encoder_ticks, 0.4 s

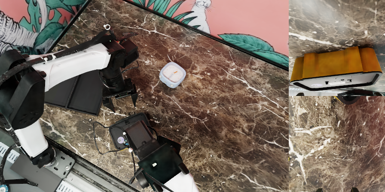R joints 60 97 77 -68 20 -33, 198 -57 136, 31 -13 -94, 95 10 30, 29. L joints -15 112 80 -72 29 -55, 273 143 83, -34 -40 -85, 69 -72 7, 71. Camera 134 -11 753, 29 15 -94, 47 -88 0
2734,3146,2927,1269,2271,1667,29,1872,3328,2964,1231,2372,1422,71

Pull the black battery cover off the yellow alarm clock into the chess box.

2852,3376,3146,1157,2305,1410,30,1764,3347,3066,1099,2221,1783,20
